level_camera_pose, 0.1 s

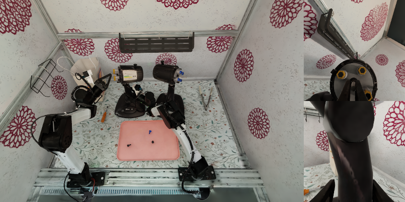R -188 755 671, -86 -18 47, 48 0 88, 55. L -260 563 619, 63 -35 69, 28 -73 -63, 7. Camera 894, -2 79 61, 100 3 0
R453689418414482547548500588055 L435641405563465569528427437007

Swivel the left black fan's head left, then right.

R453689418414482547548500588013 L435640404558462572533430436000
